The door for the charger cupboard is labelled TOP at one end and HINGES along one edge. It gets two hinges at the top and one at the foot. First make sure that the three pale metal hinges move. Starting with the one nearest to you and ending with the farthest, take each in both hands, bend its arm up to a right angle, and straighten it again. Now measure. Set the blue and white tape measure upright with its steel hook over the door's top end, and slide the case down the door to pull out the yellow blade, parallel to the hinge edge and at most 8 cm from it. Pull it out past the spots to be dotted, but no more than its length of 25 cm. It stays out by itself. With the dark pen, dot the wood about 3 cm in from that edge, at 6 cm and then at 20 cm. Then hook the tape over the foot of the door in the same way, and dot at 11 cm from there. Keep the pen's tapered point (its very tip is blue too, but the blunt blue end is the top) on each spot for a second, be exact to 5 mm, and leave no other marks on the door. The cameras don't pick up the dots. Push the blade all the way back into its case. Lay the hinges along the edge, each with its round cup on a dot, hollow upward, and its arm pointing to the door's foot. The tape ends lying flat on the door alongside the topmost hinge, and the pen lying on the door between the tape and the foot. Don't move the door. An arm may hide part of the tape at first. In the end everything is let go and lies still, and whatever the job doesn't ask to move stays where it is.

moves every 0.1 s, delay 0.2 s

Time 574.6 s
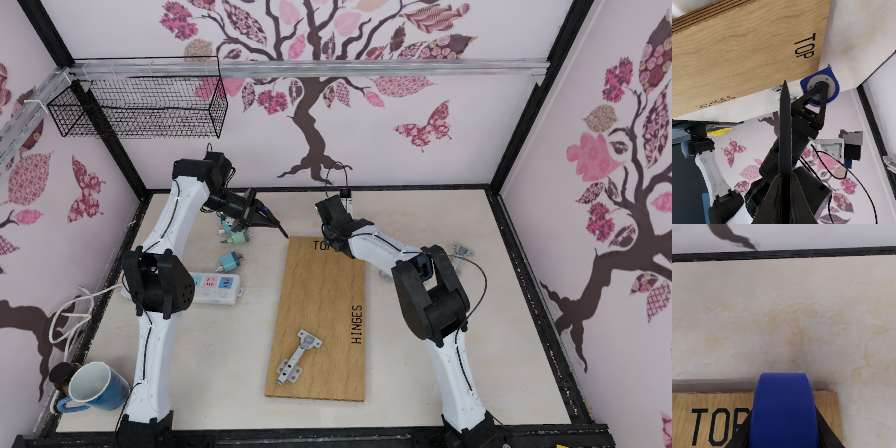C551 R503710411505570571600498494030 L461684393583556495522476595008

R497499500
R496502499
R496505499
R496506498
R496507499
R497510499
R497511499
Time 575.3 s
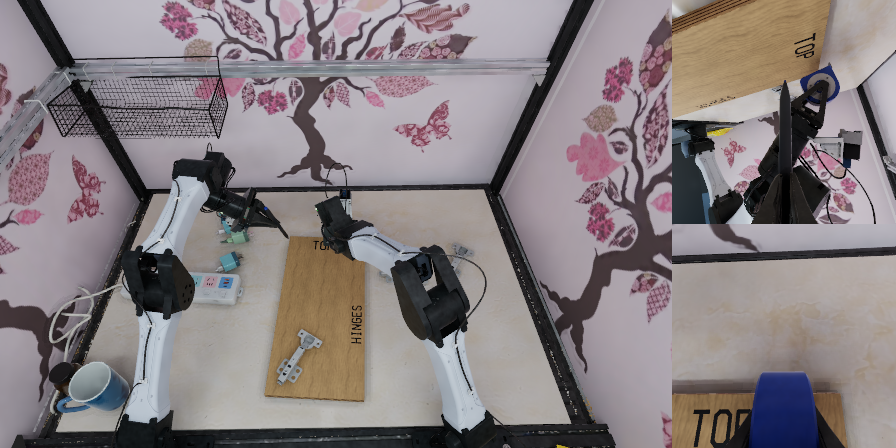C551 R502710411505569572600499495030 L461684393583556495522476595008

R498513499
R498513499
R498512499
R498512499
R498512499
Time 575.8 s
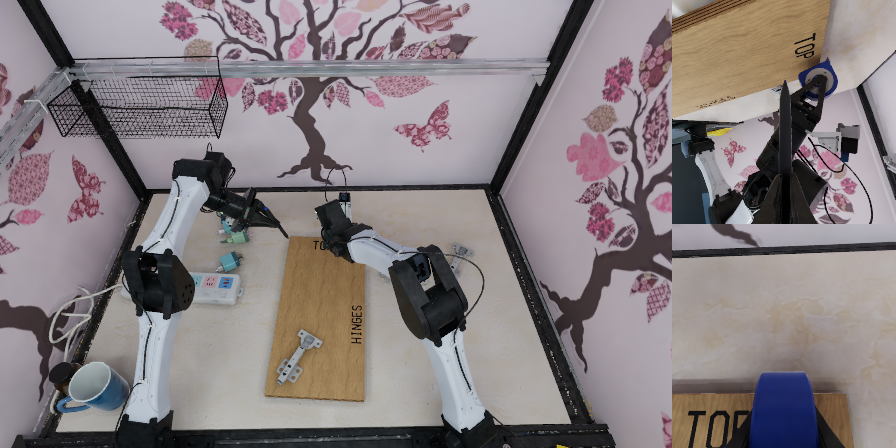C551 R502713411504569572600499495030 L461684393583556495522476595008

R498512499
R498512499
R498512499
R498512498
R499512497
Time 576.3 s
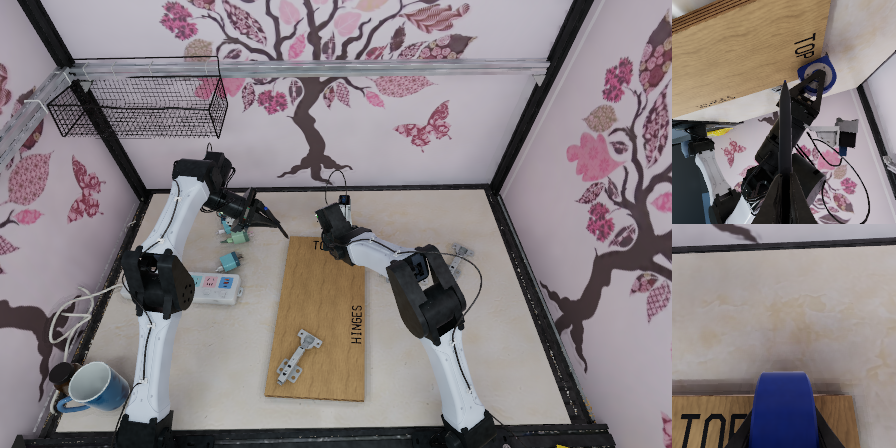C551 R502715411504568573600500495030 L461684393583556495522476595008

R500512496
R500511496
R500511496
R500511496497500498490
R500511496497500498490
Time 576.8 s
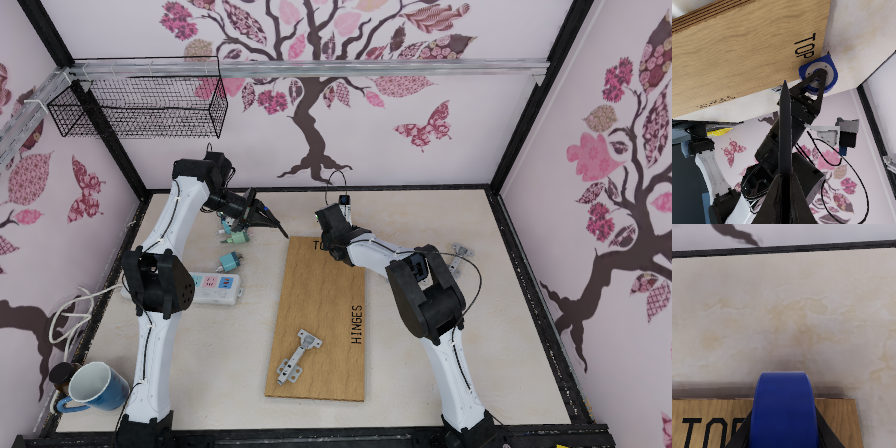C551 R502715412504567574600500494030 L461684393583556495522476595008

R500511496497500498490
R500511496497500498490
R500511496497500498490
R500511496497500499490
R500500500500500500490
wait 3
R500500499499500500490
R500501498497499499490
R500501492
R500501485
R499500473
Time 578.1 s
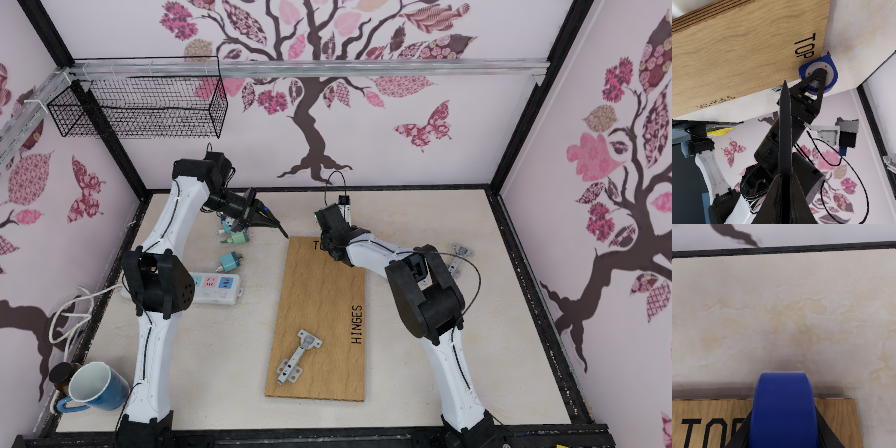C551 R502715412505567574600500494030 L461684393583556495522476595008

R499499460
R498498447496499500490
R498498441496500500490
R499497440496500500490
R500495441497500500490
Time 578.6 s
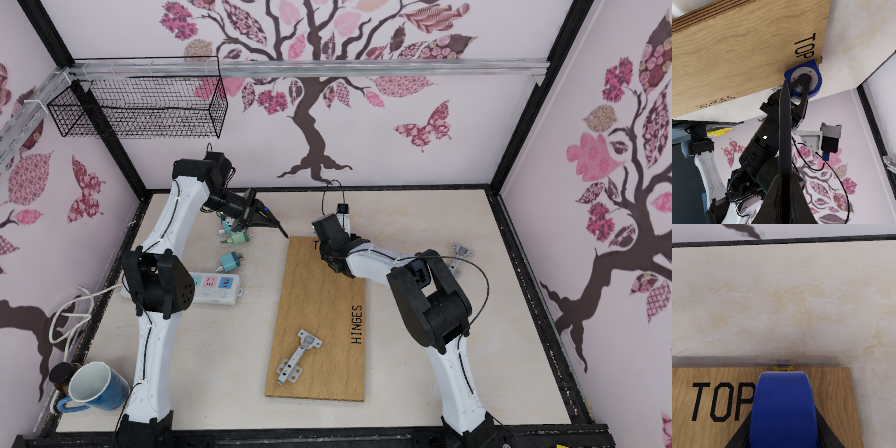C551 R501715400504567574600500495030 L461684393583556495522476595008

R500497442498500500490
R500498442499500500490
R500499441500501500490
R500500441500500501490
R500500442500500501490
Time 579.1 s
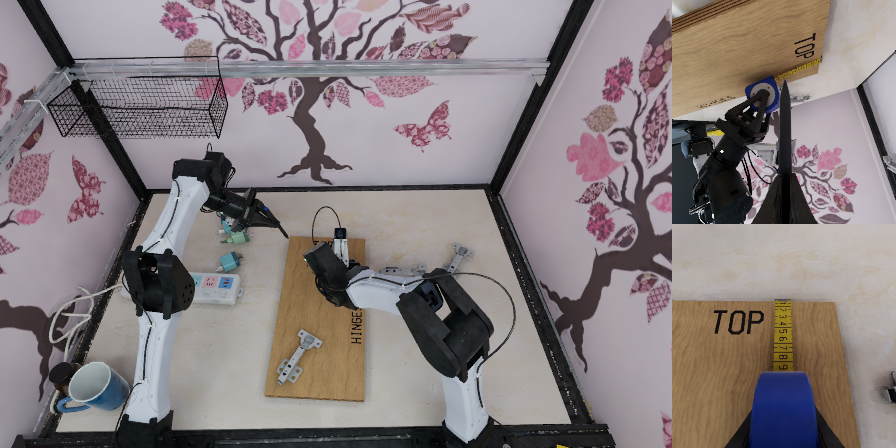C551 R499713379505565576600498495030 L461684393583556495522476595008

R500500443
R500500447499500501490
R501499450
R502499459
R503499467498500501490
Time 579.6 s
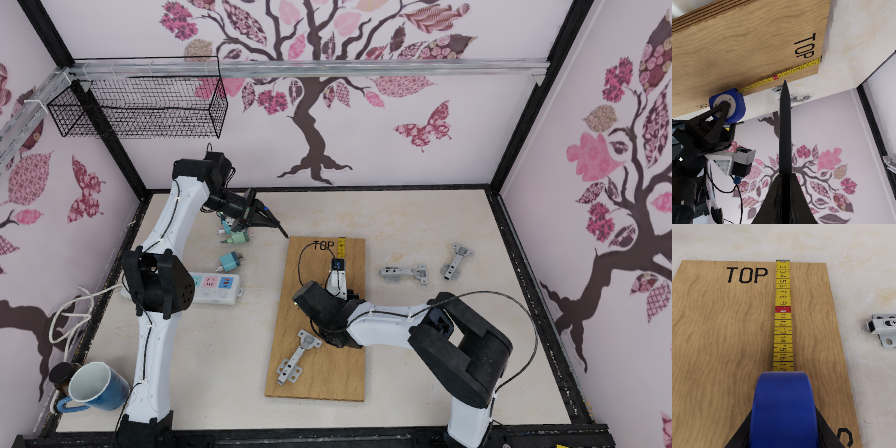C551 R498714360506562578600498495030 L461684393583556495522476595008

R504499477
R505499483
R505498488
R506498490
R506498490
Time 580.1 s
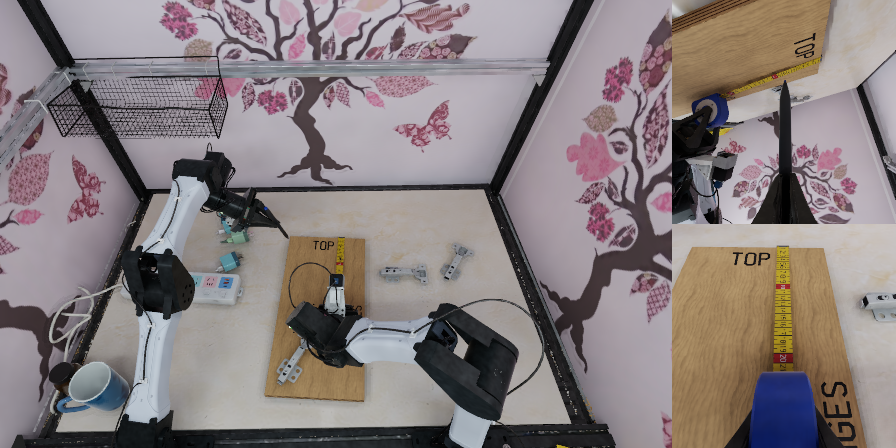C551 R497714353505562578600499494030 L461684393583556495522476595008

R506498490
R506498491
R506498491
R506498491
R506498491
R506498491
R506498491
R506499493
R505500496
R503501498
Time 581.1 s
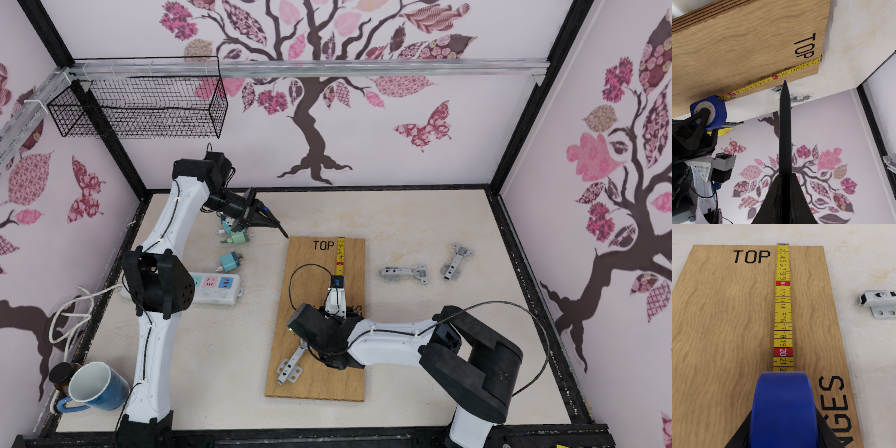C551 R498713351504563577600499495030 L461684393583556495522476595008

R503502499
R503502499
R503502499
R503502499
R503502499
R503502499
R503502499
R503502499
R503502499
R503502499
R503502499
R503502499
R503502499
R502502499
R502502500
R502502500
R502503500
R502504499501500499490
R502507499502500499490
R501509499503500499490
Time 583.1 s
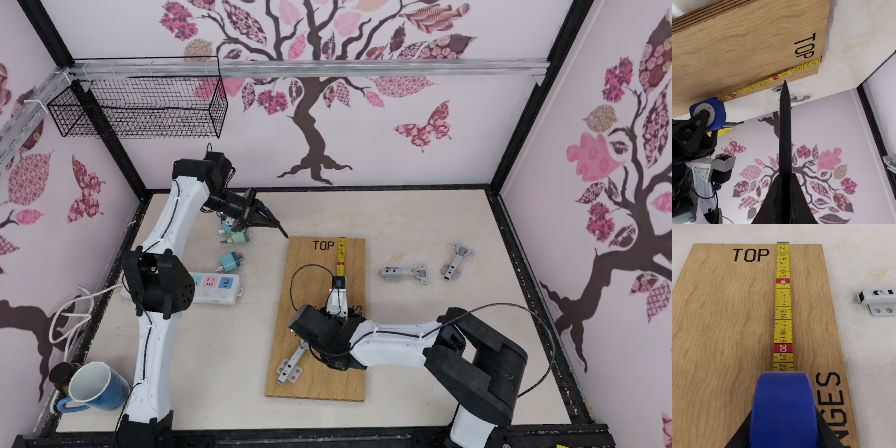C551 R498713351504563577600500495030 L461684393583556495522476595008

R501509499504500499490
R500509499504501499490
R499508498503501499490
R498506498
R499506499
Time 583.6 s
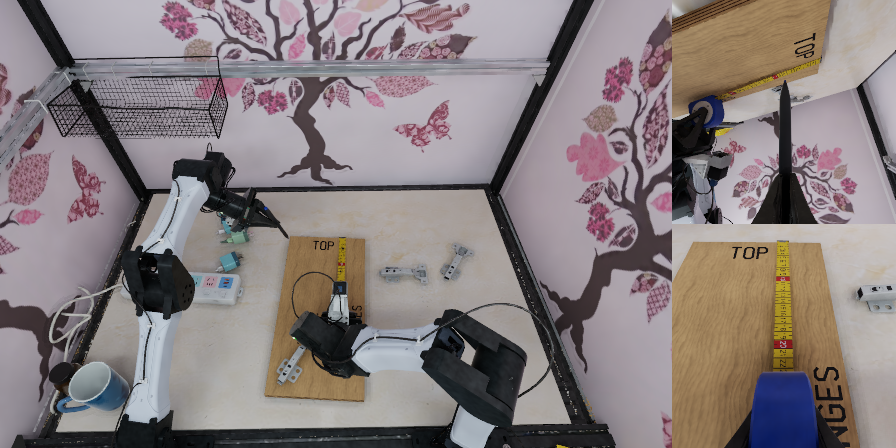C551 R499715349504561579600500495030 L461684393583556495522476595008

R499506499
R499506500
R499506501
R499506502
R499506502
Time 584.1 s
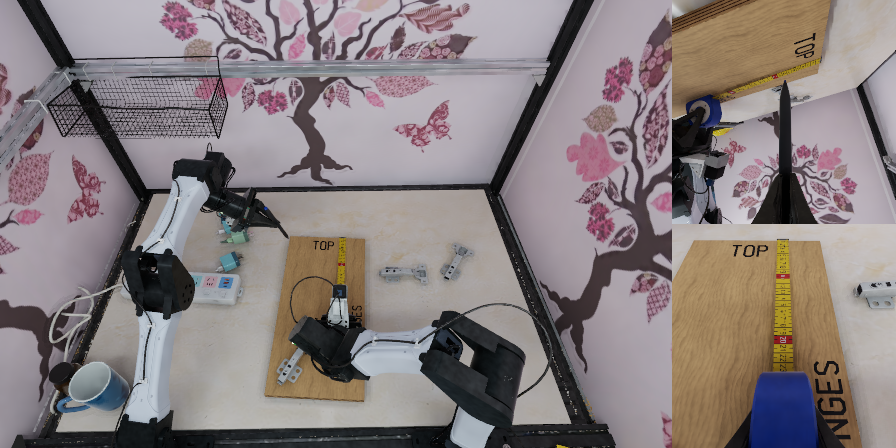C551 R498715348504560580600500495030 L461684393583556495522476595008

R499505502
R499505502
R499505502
R499505502
R499505502
R499505502
R499503502
R499503502
R499503502
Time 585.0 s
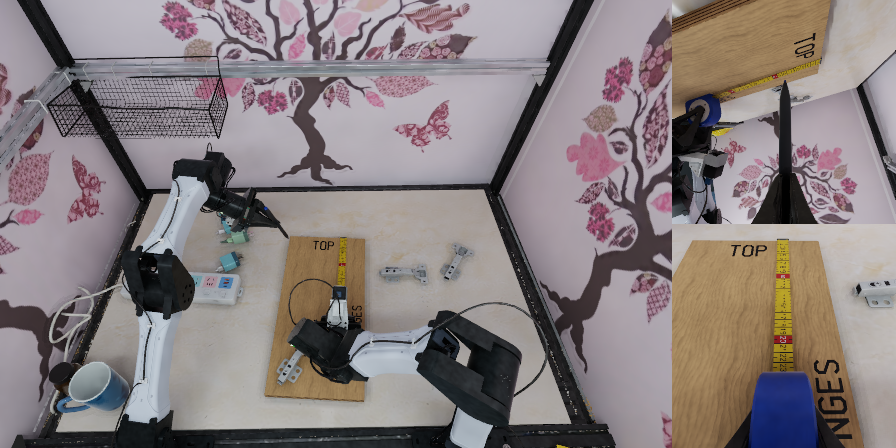C551 R498716348505559580600500494030 L461684393583556495522476595008

R499503502
R498501502
R498498503501499500490
R498498502500499501533
R498499502500499501533
R497498502501499501527
R495495504
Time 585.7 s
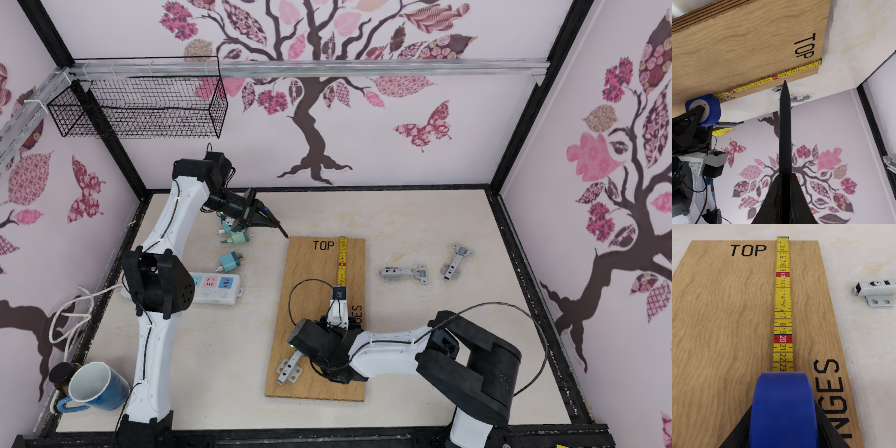C551 R499717347506560580600498494061 L461684393583556495522476595008

R493492505502499503500
R493492505502499503500
R493488501503499503500 L500500500501501501493
R492485498503499504500 L501501499502502502493
R492472482503499504500 L504502500510507504493
R491460467503500505500 L506507500515511507493
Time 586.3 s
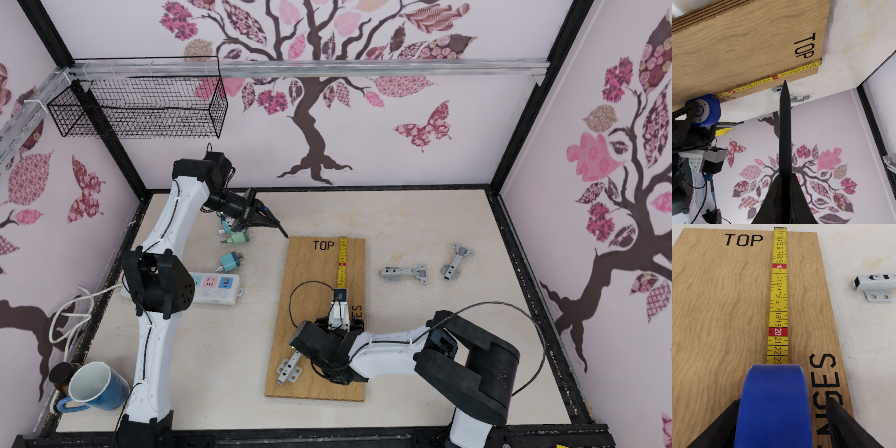C551 R500718347507561579600496494062 L461683393583556496522475594008

R490444452504500506500 L509512499523518511493
R492434448506503506500 L512517499528523514493
R498441457506505505500 L512523499530527516493
R506452467505506503500 L509527499531528518493
R517465490504507501500 L506528499531529518493
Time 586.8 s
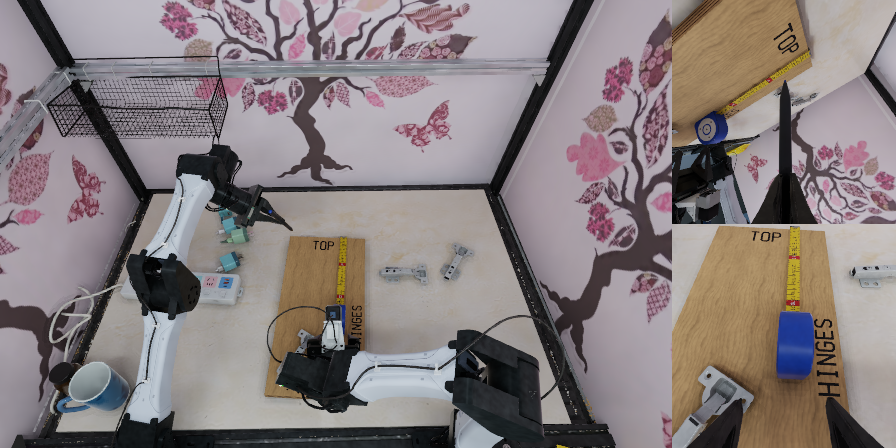C551 R494705327500563578600500500062 L466681392577564497542452577008

R521470506503506501500 L505526499532530519493
R531468525503505503500 L504523501533532518493
R539467538501503504500 L504520502534533518493
R552468543502500503500 L505508505536534517493
R553469541502496502500 L505499508538535517493
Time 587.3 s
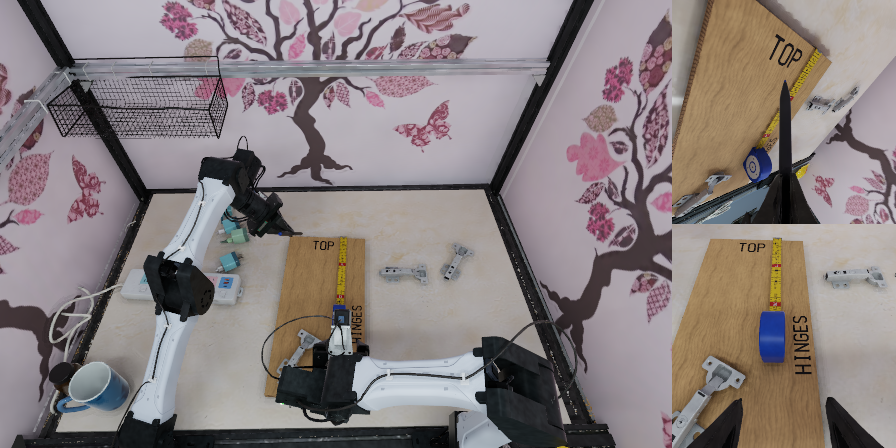C551 R505697328508563577600498491062 L471692389562578494574444538008

R543472533504493501500 L506494511539536516493
R533473528506491501500 L505500511536536517493
R515479519506490500500 L504506511533536519493
R503482514506491501500 L504506513533536520493
R493484511506492502500 L506507514532537520493
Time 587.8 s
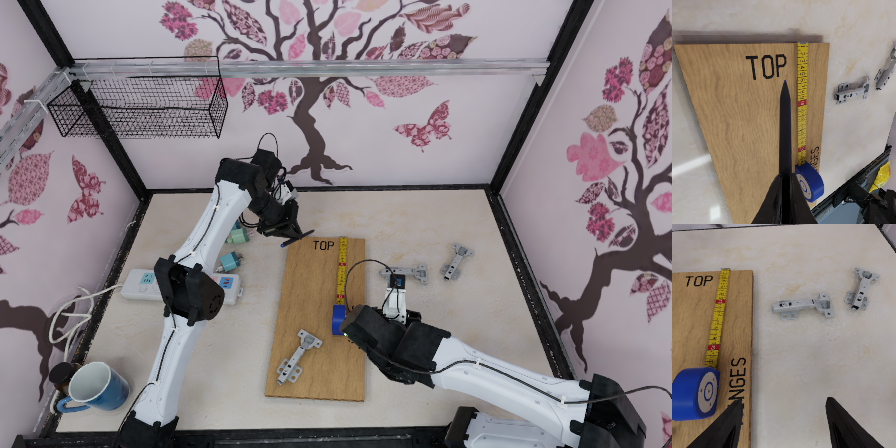C551 R529691339511563577599497488062 L475692388548587502586453481008

R490485509506494504500 L506511515530537521493
R491484508506496505500 L506513516529537522493
R492483508506498506500 L506512518529537523493
R492483508506498506500 L507510518528537524493
R493483508506499506500 L508507519528537524493
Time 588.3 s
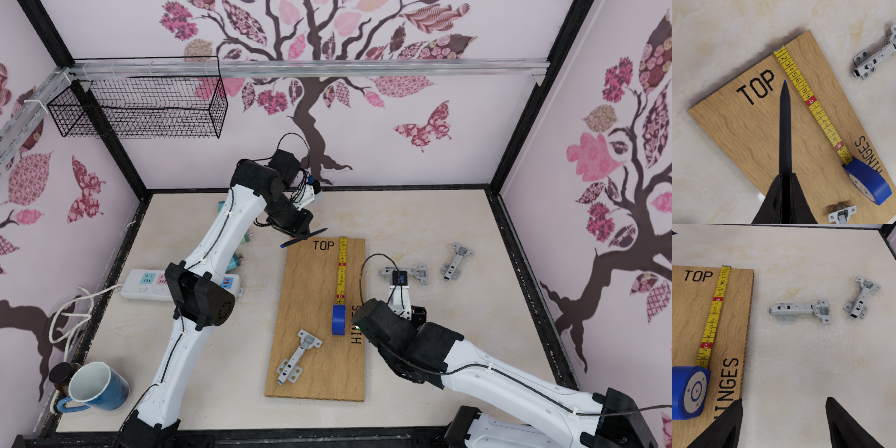C551 R529691340509564577600493494062 L479692388534593513572483432008

R493482508506499507500 L508505518527537524493
R493482508506499507500 L507505518527537525493
R493482508507499507500 L507503518526536526493
R493482508507499506500 L508501518526536527493
R493482508507499506500 L509499517525536528493
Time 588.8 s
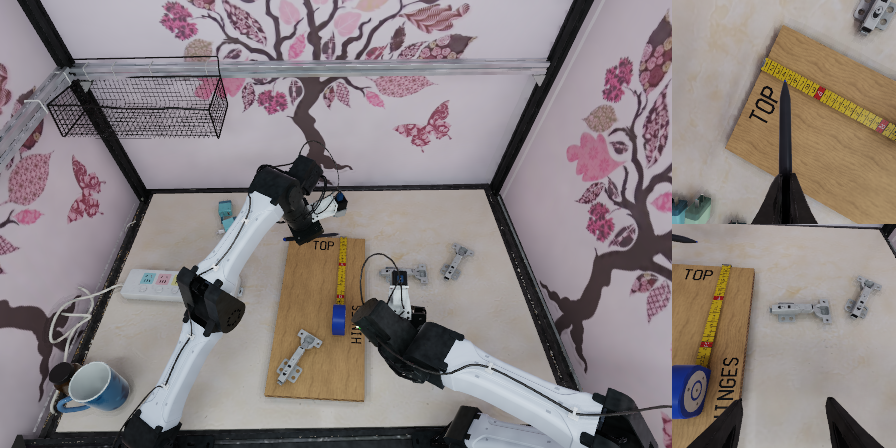C551 R529691340508564576600493494062 L483692389521594526532519407008

R493482508507499506500 L510498516525536529493
R493482508507499506500 L510497515523535530493
R493482508507499506500 L510497515522534532493
R493482508507499506500 L509498513521533534493
R493482508507499507500 L511489514523532532493
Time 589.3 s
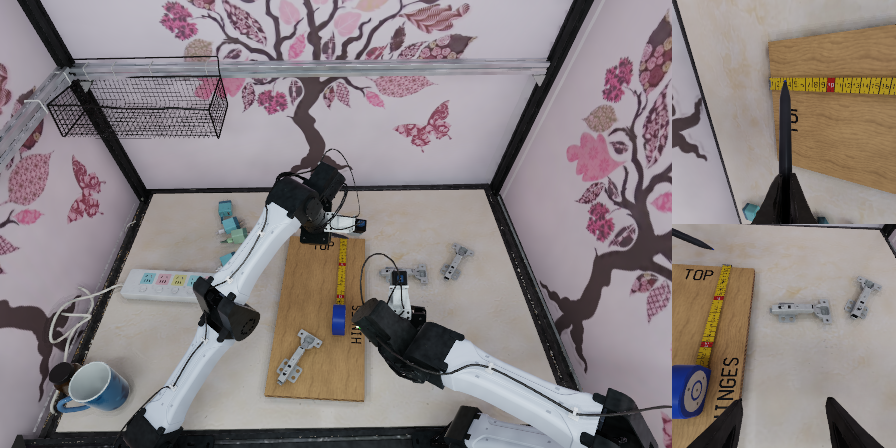C551 R529691340508564576600493495062 L489692391510591541479542412008

R494484507506500506500 L514481514524532531493
R495488506504500505500 L515485514523531533493
R496491505503500503500 L514495513520528535493
R496491504503500503500 L516497514519526534493
R496491504503500503500 L512500514516519528493
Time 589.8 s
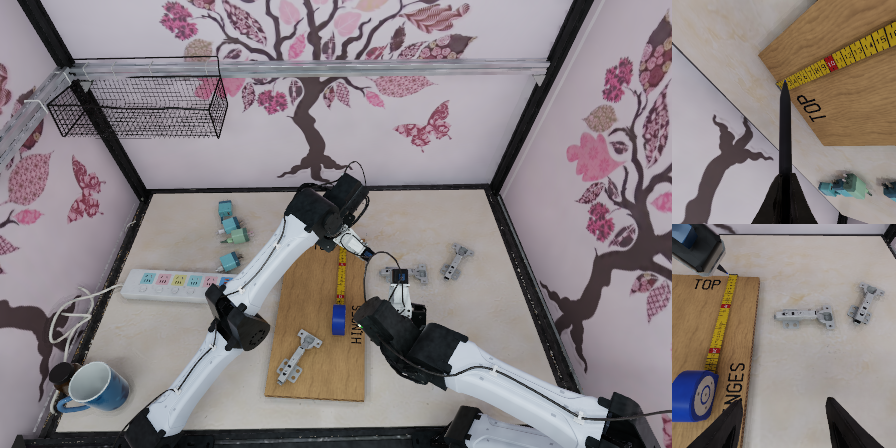C551 R528689341506562578600497495062 L495687390502583556435544438008

R496491504503500503500 L508502514513514523493
R496491504503500503500 L505508515510507516493
R496491504503500503500 L504515516508503511493
R496492504503500503500 L505520516506500507493
R497492503502500502500 L507523515505499505493
